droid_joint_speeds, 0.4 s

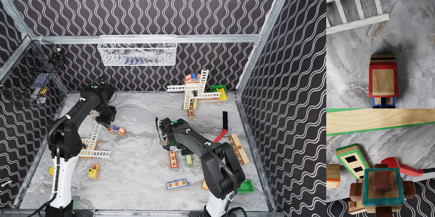R joints 31 100 72 -69 39 -55, 299 -251 112, 22 -59 -78, 97 5 24, 13. L joints -7 135 126 -81 1 -87, 445 193 89, 0 -1 -100, 96 -26 0, 45. Camera -101 -108 914, 62 1 -79, 1 -100 -1

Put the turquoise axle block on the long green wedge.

[-0.15, -0.02, -0.01, -0.10, -0.06, -0.39, 1.00, 0.00, 0.00, 0.00, 0.00, 0.00, 0.00, 0.52]
